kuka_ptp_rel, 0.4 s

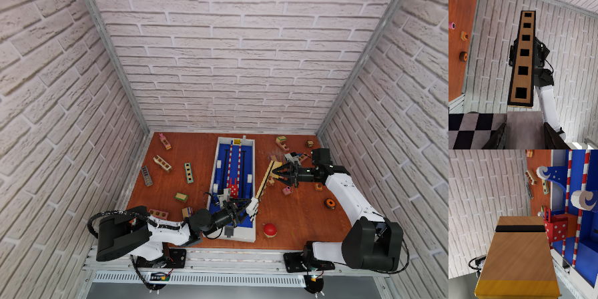R joints -7 77 59 -45 -71 29, 279 -160 244, 18 94 -28, -10 -27 -96, 31. L joints -69 79 18 69 -5 -103, 152 -44 233, 44 -89 13, 17 23 96, 37. Camera -118 50 890, 63 1 -78, 2 -100 1

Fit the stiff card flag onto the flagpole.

R: PTP_REL {A1 0.00, A2 0.00, A3 0.00, A4 0.00, A5 0.00, A6 -0.07}
R: GRIP(0.0)
L: PTP_REL {A1 0.31, A2 1.04, A3 -0.42, A4 1.88, A5 0.63, A6 0.18}
L: GRIP(0.0)
